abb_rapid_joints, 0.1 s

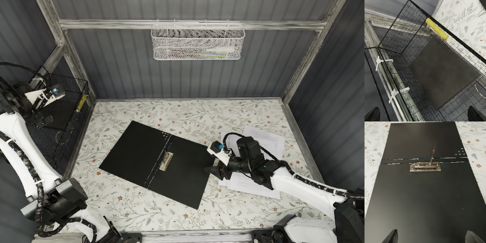R joints 30 72 35 -1 -27 -20, 259 -63 144, 37 75 -55, 89 -45 0, 68. L joints 40 97 128 -77 21 91, 339 508 403, 73 14 -67, -56 -44 -70, 92. Camera -120 61 880, 63 -2 -78, -2 -100 0
T_ROB_R: MoveAbsJ [29.8,72.3,35.4,-1.3,-26.6,-19.8], vmax, fine, tool0;
T_ROB_R: g_MoveTo 68.0;
T_ROB_L: MoveAbsJ [40.1,96.8,128.2,-77.1,21.5,90.8], vmax, fine, tool0;
T_ROB_L: g_MoveTo 91.8;

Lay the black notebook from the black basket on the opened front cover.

T_ROB_R: g_MoveTo 68.3;
T_ROB_L: MoveAbsJ [40.2,96.2,127.0,-76.5,21.5,91.3], vmax, fine, tool0;
T_ROB_L: g_MoveTo 92.0;
